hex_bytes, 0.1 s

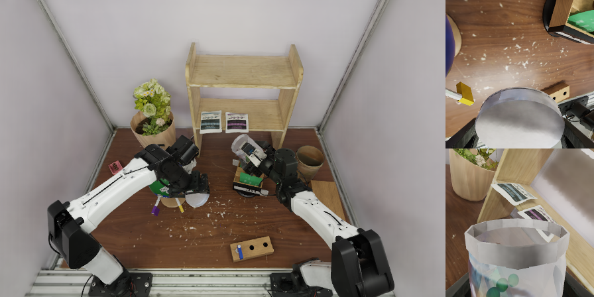R 98 646 522, -52 26 82, 65 -50 57, 78. L -94 686 371, 36 93 6, 93 -36 -3, 86. Camera 883, 0 77 64, 100 0 0

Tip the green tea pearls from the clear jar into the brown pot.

7BE85D7D67DD7CB7E85247F680783A8237FA8633FF
